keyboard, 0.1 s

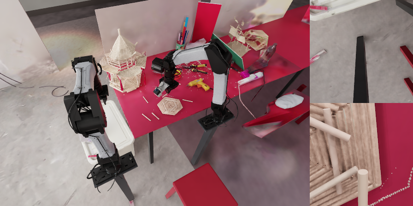R 80 774 707, 2 100 0, -69 1 72, 4. L -269 660 527, 0 100 -1, 97 0 24, 32. Camera 836, 0 78 62, 100 0 0

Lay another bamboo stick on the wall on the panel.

R> f4 s5 q1 x4
